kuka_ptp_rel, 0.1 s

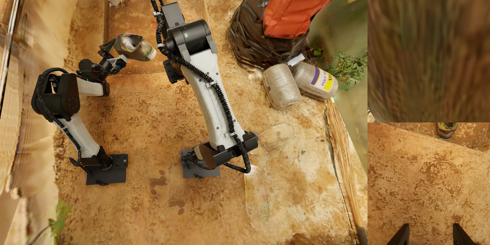R joints 20 87 106 -89 8 1, 290 -148 293, 36 -1 -93, 28 -95 12, 48. L joints 0 125 57 78 36 56, 526 129 168, 79 -60 15, -17 -45 -88, 69. Camera -10 -123 744, 25 -5 -97, -6 -100 3

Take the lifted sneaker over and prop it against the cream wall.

R: PTP_REL {A1 -1.21, A2 2.15, A3 0.69, A4 1.45, A5 -0.52, A6 -0.47}
R: GRIP(48.1)
L: PTP_REL {A1 0.89, A2 0.29, A3 1.31, A4 -1.16, A5 -0.74, A6 -2.38}
L: GRIP(29.2)
